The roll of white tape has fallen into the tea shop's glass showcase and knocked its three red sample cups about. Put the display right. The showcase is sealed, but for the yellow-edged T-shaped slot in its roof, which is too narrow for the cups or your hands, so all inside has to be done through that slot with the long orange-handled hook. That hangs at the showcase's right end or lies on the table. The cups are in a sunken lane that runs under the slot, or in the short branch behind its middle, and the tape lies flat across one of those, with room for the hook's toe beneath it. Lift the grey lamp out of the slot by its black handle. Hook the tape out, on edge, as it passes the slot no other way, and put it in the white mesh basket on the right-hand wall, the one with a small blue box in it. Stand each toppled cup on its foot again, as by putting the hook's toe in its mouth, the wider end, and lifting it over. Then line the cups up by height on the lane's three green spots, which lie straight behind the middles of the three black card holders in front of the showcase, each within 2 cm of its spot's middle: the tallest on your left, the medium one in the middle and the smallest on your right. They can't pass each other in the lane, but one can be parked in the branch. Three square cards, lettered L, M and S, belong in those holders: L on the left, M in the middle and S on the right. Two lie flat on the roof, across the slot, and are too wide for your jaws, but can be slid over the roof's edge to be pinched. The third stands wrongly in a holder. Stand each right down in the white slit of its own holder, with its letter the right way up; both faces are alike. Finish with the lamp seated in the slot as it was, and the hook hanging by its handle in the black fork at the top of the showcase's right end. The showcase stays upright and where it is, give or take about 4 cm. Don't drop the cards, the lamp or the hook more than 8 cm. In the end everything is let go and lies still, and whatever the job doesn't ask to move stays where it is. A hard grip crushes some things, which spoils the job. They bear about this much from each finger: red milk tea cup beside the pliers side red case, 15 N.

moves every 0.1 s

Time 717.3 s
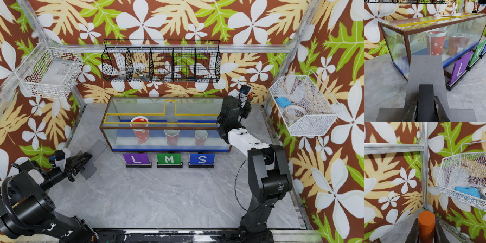C550 R577648406570501571571502430017 L400683353567515573573502432016

R491498500500498500490 L521467498494495499490
R488498501500497500490 L523472500493493499490
R485499501500496500490 L525472501493490500490
R485499501500496500490 L514478505495490500490
R484499501500496500490 L512477509495488501490
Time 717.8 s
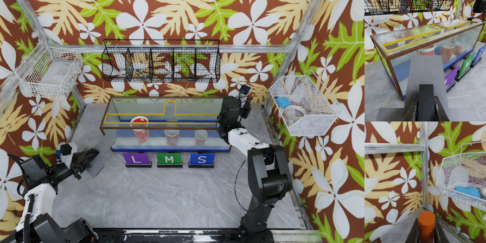C550 R577648406570501571571501430017 L413671350565519574575499434016

R482499501500496500490 L514478512494487500490
R480498501500495500490 L521474512494486502490
R480498501500495500490 L513478511497486502490
R481500501500495500490 L510478515497484502490
R481501501500495500490 L510475519497482502490
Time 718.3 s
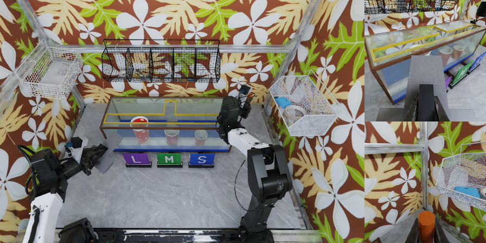C550 R577648406570500571571501430017 L425665351560526575579494439016

R482502501500496500490 L518468521498482504490
R482503502499496500490 L509467519501482504490
R482504502499496500490 L506468522502480503490
R483505502499496500490 L507471526501478503490
R483507502498496500490 L516467528501479503490
